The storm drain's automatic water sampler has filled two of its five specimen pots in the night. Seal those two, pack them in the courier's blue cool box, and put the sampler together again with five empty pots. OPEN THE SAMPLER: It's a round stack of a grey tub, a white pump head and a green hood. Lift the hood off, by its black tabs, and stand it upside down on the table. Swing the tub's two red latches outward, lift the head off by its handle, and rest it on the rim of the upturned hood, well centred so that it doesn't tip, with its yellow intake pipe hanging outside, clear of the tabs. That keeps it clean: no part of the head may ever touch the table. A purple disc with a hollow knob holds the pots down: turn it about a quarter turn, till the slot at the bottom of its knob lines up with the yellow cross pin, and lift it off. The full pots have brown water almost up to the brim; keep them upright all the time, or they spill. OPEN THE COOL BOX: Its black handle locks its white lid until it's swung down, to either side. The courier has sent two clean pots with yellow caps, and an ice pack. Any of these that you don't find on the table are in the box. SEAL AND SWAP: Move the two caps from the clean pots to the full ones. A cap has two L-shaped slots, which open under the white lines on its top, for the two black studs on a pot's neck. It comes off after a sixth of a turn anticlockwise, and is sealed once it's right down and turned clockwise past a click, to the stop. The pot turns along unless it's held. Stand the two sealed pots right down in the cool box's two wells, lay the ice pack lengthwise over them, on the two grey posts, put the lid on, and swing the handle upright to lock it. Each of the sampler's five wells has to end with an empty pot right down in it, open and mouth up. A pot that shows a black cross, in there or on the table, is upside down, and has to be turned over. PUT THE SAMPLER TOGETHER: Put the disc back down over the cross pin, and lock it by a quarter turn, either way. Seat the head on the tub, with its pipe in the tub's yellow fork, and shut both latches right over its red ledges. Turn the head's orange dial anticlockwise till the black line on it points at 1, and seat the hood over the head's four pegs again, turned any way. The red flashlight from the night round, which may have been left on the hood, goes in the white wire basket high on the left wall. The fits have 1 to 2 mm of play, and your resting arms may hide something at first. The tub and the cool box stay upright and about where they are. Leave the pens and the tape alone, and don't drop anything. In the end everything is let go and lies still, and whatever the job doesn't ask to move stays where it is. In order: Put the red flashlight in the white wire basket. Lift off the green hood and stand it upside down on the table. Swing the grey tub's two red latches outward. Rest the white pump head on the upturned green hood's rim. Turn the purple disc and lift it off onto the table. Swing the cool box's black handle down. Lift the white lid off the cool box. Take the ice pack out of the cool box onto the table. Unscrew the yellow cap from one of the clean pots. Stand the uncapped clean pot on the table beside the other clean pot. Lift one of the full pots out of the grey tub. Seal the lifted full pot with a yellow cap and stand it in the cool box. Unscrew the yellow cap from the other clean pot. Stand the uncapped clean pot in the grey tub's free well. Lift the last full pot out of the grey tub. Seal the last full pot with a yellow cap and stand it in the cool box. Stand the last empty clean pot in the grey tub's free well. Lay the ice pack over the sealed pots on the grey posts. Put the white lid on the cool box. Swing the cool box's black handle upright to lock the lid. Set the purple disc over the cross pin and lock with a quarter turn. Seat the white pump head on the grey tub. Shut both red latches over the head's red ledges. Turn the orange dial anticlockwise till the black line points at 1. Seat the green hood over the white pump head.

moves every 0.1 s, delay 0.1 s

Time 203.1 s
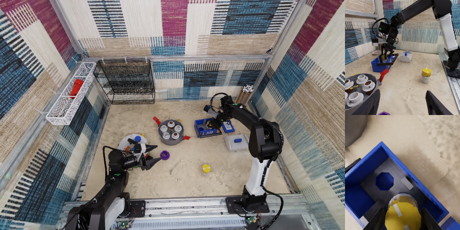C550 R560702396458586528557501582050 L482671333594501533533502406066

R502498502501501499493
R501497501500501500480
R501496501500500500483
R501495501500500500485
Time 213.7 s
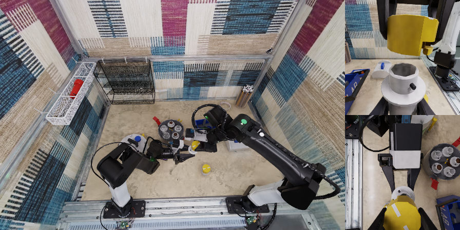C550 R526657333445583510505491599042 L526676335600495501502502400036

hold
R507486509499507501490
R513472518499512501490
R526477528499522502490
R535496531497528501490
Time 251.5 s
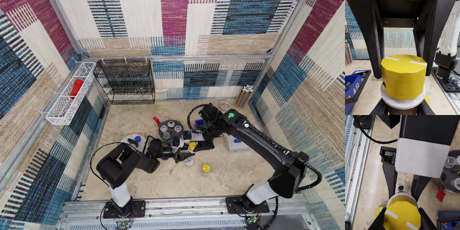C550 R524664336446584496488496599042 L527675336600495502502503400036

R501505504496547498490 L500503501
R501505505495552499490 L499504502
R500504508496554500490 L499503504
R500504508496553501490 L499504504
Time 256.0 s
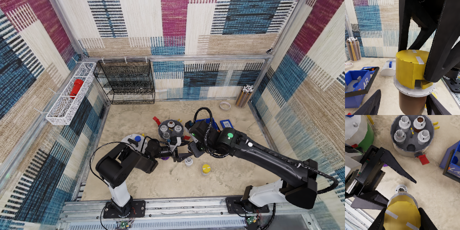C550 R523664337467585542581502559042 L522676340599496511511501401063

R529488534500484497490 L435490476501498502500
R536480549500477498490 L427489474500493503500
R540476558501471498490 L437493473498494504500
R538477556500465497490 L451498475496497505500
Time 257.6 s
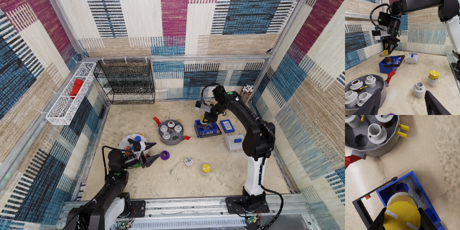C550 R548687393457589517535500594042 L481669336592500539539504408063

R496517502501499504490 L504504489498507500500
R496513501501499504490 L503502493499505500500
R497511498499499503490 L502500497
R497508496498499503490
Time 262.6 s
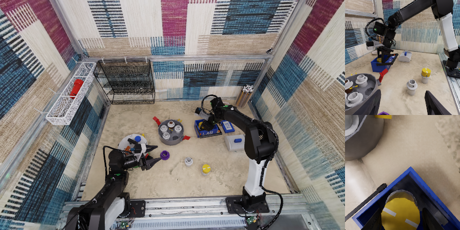C550 R548701394459587527554499584053 L483671333595501533533501405063

R496445471510503505500
R494452446505505505500
R492457435503507505500
R492466429501509506500
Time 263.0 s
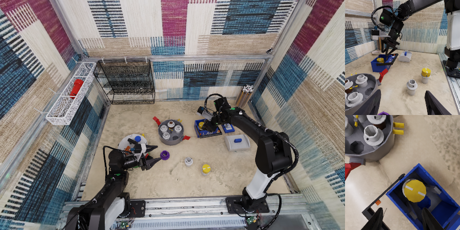C550 R547688382457583535556494582053 L483671333595501533533501405063

R494475428500510506500
R496491429499511506500
R497502431498512505500
R496516433499512505505
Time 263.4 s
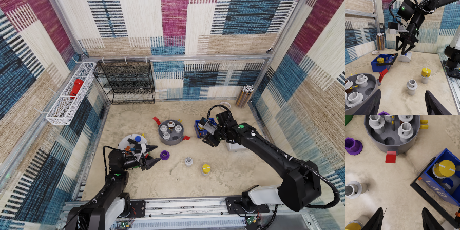C550 R545683356456582537562497579053 L483671333595501533533501405063

R496522437500513506505
R496521450501513506500
R497514464502513506500
R496506481503512507500
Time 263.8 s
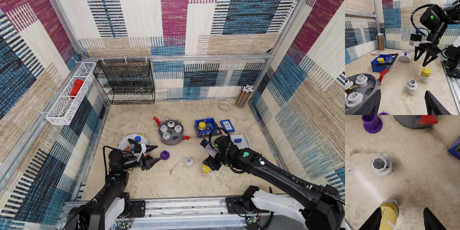C550 R544693331458583537566501575058 L483671333595501533533501405063

R497503488503511506500
R497500494503509505500
R496497496503507505500
R497495500503505505500
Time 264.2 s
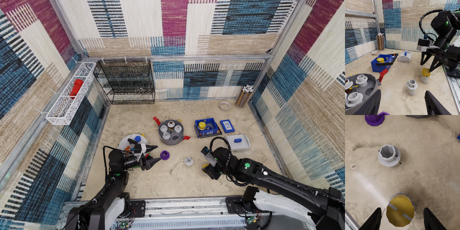C550 R543697324459582540571502570058 L483671333595501533533501405063

R497494502503504504500
R497493503502503504500
R496493503502502504500
R496493504502501503500
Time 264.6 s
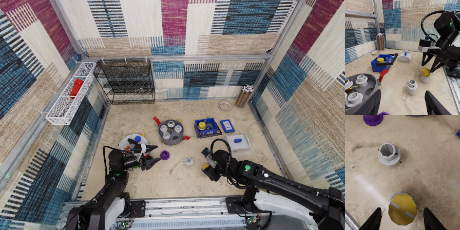C550 R544697323459582541573502568058 L483671333595501533533501405063

R496493504503501503500
R496493504503500503500
R496493504503500503500
R497494503502500503500
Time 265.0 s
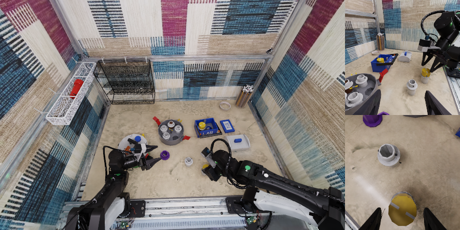C550 R543697324459581542574503567058 L483671333595501533533501405063

R498495502
R499497502
hold
hold
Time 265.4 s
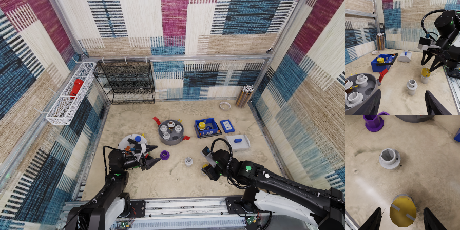C550 R543696324457579543574503567058 L483671333595501533533501405063

hold
R500502499499499499500
R500504499499500498500
R501512498496500495500
R502521497494500492500
R503521498494500491500
R503517498495500493500
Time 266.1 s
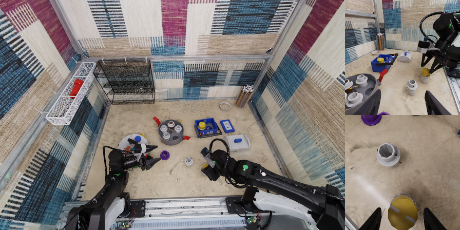C550 R543699324461583540574502567058 L483671333595501533533501405063

R502511499497500495500
R501508499498500496500
R501506499498500497496
R501504500
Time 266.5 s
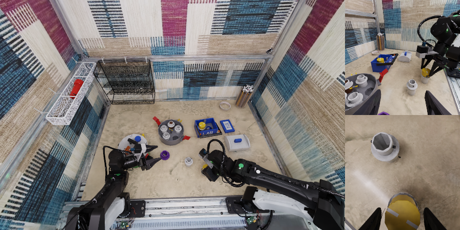C550 R543703323465586537574501567057 L483671333595501533533501405063

R501502500
R501502500
hold
hold
R500501499500500499488
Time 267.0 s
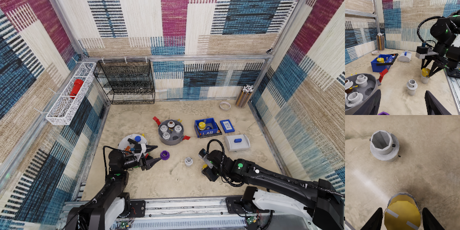C550 R543703323466586537574501567054 L483671333595501533533501405063

R500500500500500499488
R500499500500500500478
R500498500500500500484
R500497500500500500485
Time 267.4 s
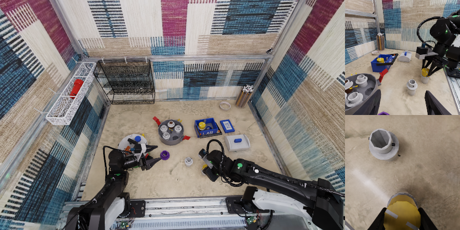C550 R544704323466587537574500567042 L483671333595501533533501405063

R500496500500500500485
R500489501502500502485 L511502501500503499500
R499483502504500505490 L521505502500507499500
R497475503507500509490 L546511505501516497500
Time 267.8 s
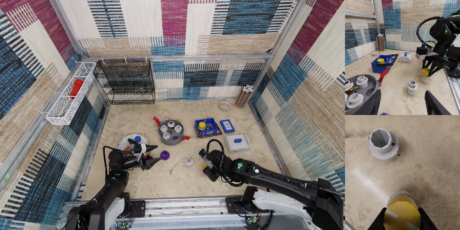C550 R544703323466587537574500567042 L484671332595500531531502405063

R496468504509500512490 L563515508502521496500
R488459509506503508490 L562510509505519495500
R481452513502506503490 L551500507509514494500
R469443520498510499490 L535487504512508493500
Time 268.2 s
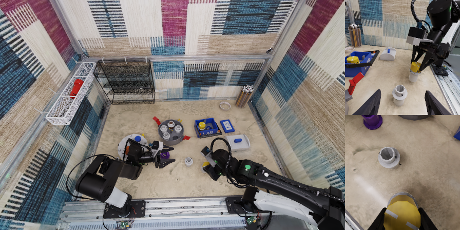C550 R542693325459581543574502567042 L503680334600501507507494400063

R464442523496513496490 L528490502507504495500
R472454519494514494490 L520495499503501497500
R481463515494513494490 L516499500
R493476508494511494490 L511503501
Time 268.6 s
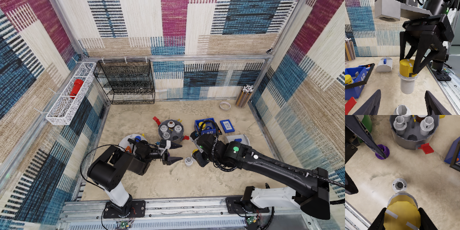C550 R527674333464582544580503560042 L512676335600495501501503400063

R497483504495509494490 L508505502
R500490501496507494490 L505506501
R500492500497506495490 L503506501
R502495500498504496490 L503506500
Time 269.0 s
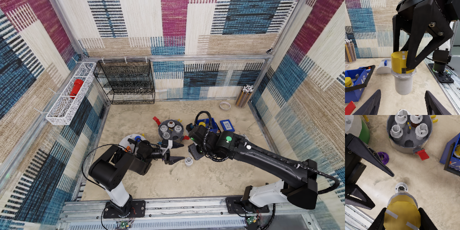C550 R524667336471585543585502553042 L514675335600495502502504400063

R502496500499503497490 L503506499
R503498500 L502505499
R502499500 L501503499
hold
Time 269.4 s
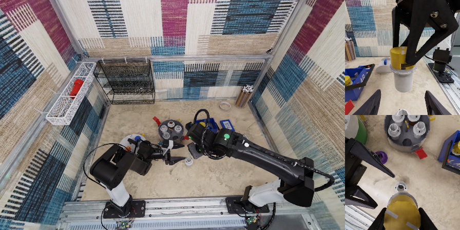C550 R524667336474587542586501551042 L514677336600495502502502400063

hold
hold
hold
hold
